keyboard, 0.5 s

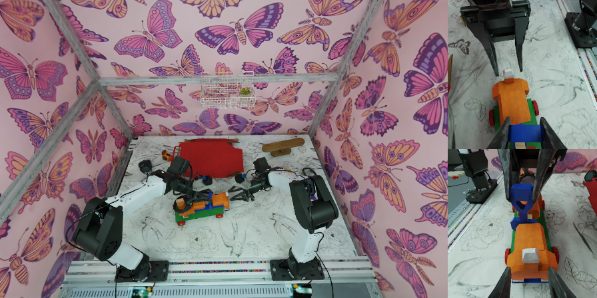R 26 791 383, -91 37 -19, -18 6 98, 39. L -68 756 361, 80 59 -7, -4 -6 -100, 32. Camera 906, -1 77 63, 100 1 0

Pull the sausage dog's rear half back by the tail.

R> a10 f4 s2 L> r2 w1 i1 x11
